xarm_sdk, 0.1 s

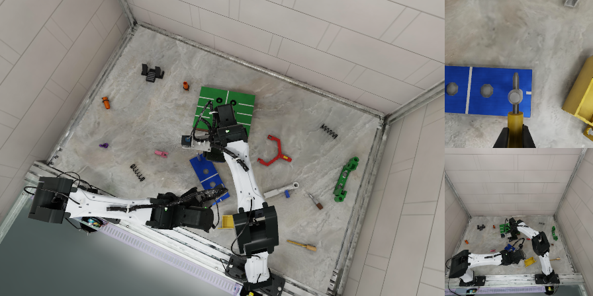R 319 13 121, -13 45 -88, -94 -34 -3, 32. L 171 -64 106, 48 -31 -82, -59 -81 -4, 11. Camera 128 -128 1012, 24 10 -97, 40 -92 0
right.set_servo_cartesian([319.1, 13.2, 121.2, -178.0, 27.7, -69.3])
right.set_gripper_position(282)
left.set_servo_cartesian([170.9, -63.6, 105.9, -177.3, -34.6, -37.7])
left.set_gripper_position(100)

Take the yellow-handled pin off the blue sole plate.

right.set_servo_cartesian([312.9, 15.9, 119.4, -180.2, 29.1, -69.5])
right.set_gripper_position(276)
left.set_servo_cartesian([171.5, -62.5, 104.0, -177.0, -34.0, -37.9])
left.set_gripper_position(0)
